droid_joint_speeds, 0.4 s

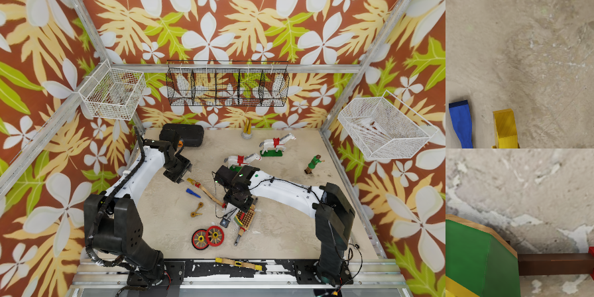R joints 54 112 89 -64 -2 -95, 218 8 75, -1 6 -100, 52 85 5, 5. L joints -8 95 79 -61 12 -63, 340 224 133, 17 -23 -96, 78 -56 28, 46. Camera -50 65 799, 63 0 -78, 0 -100 0

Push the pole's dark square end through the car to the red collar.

[0.00, 0.00, 0.00, 0.00, 0.00, 0.00, 1.00, -0.18, 0.53, 0.39, -0.04, -0.25, -0.22, 0.46]
